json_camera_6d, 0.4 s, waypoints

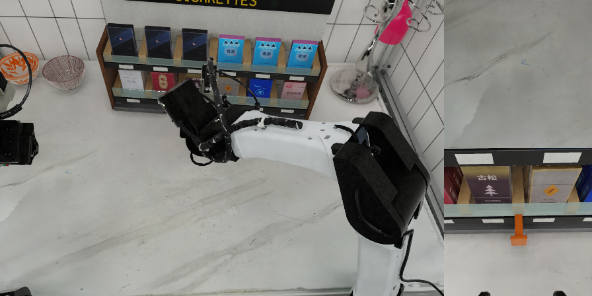R -30 -76 788, 2 -34 94, 100 7 1, 40. L -367 1 628, -6 12 99, 100 0 6, 71. Camera 742, 5 -59 -80
{"right": {"position": [-0.030, -0.076, 0.788], "rotation": [0.064, -0.940, -0.336, 0.998, 0.066, 0.006], "gripper": 0.040}, "left": {"position": [-0.367, 0.001, 0.628], "rotation": [-0.013, -0.992, 0.124, 0.998, -0.005, 0.063], "gripper": 0.071}}

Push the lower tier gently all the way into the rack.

{"done": true}
